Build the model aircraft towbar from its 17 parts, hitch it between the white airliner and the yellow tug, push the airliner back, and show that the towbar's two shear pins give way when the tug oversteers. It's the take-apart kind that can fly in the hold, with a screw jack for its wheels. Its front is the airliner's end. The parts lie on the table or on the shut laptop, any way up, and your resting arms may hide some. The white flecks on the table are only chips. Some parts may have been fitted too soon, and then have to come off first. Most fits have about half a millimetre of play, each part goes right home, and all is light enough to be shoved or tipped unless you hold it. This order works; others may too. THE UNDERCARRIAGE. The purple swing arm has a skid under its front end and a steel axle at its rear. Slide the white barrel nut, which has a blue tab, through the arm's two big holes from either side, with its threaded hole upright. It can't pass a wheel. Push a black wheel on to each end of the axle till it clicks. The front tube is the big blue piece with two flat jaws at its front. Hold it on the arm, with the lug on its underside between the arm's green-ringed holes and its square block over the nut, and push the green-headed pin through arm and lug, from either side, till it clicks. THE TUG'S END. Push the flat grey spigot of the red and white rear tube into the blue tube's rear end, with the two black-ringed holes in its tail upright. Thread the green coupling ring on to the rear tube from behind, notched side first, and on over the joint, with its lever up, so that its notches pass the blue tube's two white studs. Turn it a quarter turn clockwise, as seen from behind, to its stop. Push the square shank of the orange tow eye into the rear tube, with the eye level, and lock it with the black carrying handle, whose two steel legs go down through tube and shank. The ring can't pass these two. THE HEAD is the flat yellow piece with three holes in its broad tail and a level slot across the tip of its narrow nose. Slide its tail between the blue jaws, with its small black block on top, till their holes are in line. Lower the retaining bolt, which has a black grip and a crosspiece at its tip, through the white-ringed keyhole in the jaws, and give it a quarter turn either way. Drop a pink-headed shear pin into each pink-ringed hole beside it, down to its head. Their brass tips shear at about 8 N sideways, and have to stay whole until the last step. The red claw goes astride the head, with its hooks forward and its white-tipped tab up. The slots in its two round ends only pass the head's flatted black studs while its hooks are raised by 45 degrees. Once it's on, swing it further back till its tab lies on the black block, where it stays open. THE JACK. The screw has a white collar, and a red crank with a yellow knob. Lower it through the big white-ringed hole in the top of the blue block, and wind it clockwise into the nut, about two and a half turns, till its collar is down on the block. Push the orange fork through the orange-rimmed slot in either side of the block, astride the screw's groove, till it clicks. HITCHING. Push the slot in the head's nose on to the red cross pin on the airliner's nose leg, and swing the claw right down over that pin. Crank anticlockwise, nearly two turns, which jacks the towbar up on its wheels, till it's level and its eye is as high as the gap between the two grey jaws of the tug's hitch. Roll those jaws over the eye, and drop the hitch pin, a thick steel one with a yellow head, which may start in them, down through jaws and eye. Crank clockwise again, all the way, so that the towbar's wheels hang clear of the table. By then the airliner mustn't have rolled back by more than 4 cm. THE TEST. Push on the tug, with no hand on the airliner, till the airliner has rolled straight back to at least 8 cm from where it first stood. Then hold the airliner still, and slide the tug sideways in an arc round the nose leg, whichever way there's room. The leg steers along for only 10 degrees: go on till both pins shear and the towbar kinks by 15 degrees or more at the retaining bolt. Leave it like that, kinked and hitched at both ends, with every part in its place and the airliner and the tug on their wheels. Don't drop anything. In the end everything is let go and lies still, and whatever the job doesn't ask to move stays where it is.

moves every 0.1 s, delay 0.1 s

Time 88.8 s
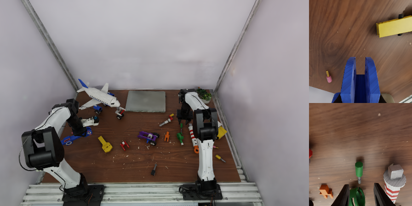C551 R549714378499598483599498486038 L394705353500600500550500413030

R499494501
R500498500
hold
hold
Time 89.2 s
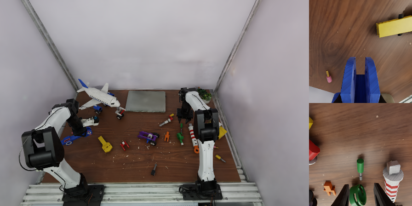C551 R549712378498599485599500484038 L394705353500600500550500413030

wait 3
R498509500499499500500
R496516500
R495517499499499501500
R496519499498499501500
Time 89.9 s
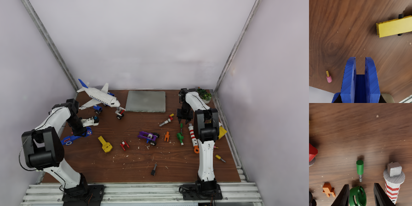C551 R549714378498599485599500484038 L394705353500600500550500413030

R497519499
R497519499497499500500
R497520497496499500500
R497518498496499500500
